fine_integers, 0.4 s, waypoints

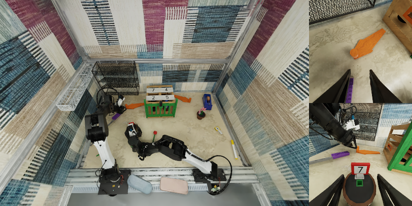R 321 220 69, 96 27 -8, 28 -96 4, 73. L 507 322 64, 56 -37 -74, -49 -87 6, 42. Camera -124 30 897, 64 1 -77, -1 -100 -2
32120,22004,6860,-21741,-3518,-20119,7339,50692,32220,6419,26466,-6675,9879,4150

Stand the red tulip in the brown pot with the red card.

29979,21437,8979,-21742,-3120,-20189,7416,45000,31642,9645,27287,-6603,8632,4192
